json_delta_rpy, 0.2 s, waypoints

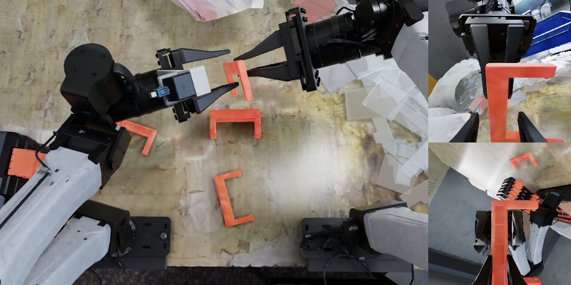R 228 -16 256, -8 93 -36, -84 -26 -48, 18. L 235 12 228, 32 -94 -7, -84 -25 -48, 45. Camera -1 -2 708, 25 6 -97, 1 -100 -6

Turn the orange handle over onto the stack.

{"right": {"rotation": {"roll": 0.2, "pitch": 0.1, "yaw": 0.1}, "grip": 0.00}, "left": {"position": {"x": -0.5, "y": 0.8, "z": -0.7}, "rotation": {"roll": 0.0, "pitch": 0.0, "yaw": 0.2}, "grip": 0.00}}
